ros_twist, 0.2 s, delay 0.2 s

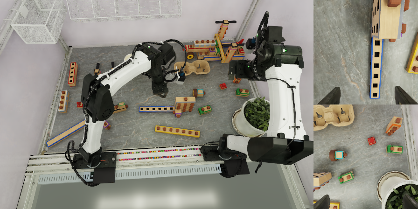R 249 -346 283, 44 -7 -90, -13 -99 1, 92. L 282 -36 151, -4 -23 -97, -100 2 3, 66. Camera -163 7 844, 47 -1 -88, -6 -100 -2

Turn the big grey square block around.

right_twist: {linear: {x: 0.000, y: 0.000, z: 0.000}, angular: {x: 0.00, y: 0.00, z: 0.00}}
right_gripper: {position: 0.092}
left_twist: {linear: {x: -0.054, y: -0.064, z: 0.000}, angular: {x: 0.00, y: -0.02, z: -0.08}}
left_gripper: {position: 0.067}
